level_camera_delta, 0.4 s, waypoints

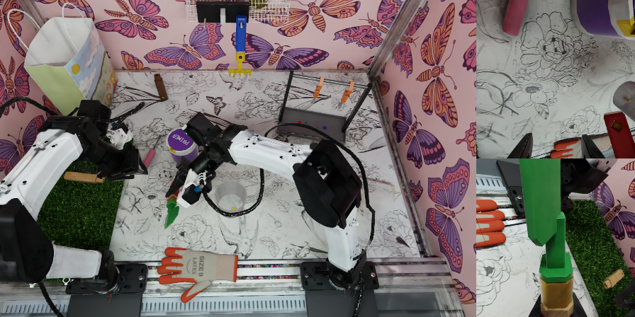R -154 705 271, -70 49 -52, -71 -59 40, 20. L -259 717 340, 36 93 6, 92 -36 13, 41. Camera 849, 1 88 48, 100 -2 0

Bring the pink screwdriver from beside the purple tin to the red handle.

R522495496500501500480 L486528549518519520501
